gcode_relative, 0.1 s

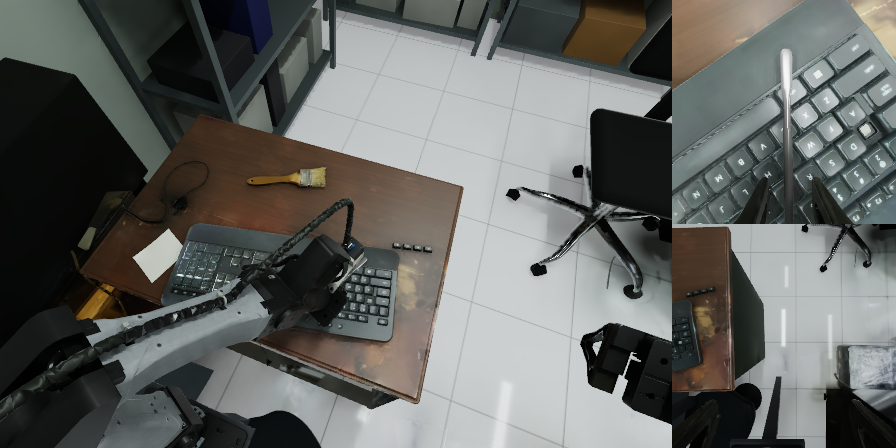R 273 -278 301, 47 0 -88, 0 -100 0, 93. L 306 84 36, 43 -20 -88, -39 -92 2, 32. Camera 108 1 705, 44 17 -88, 36 -93 0

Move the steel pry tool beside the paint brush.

T2 G91 G1 X-0.4 Y-0.1 Z0.0 A0.0 B0.0 C0.0 S0.0
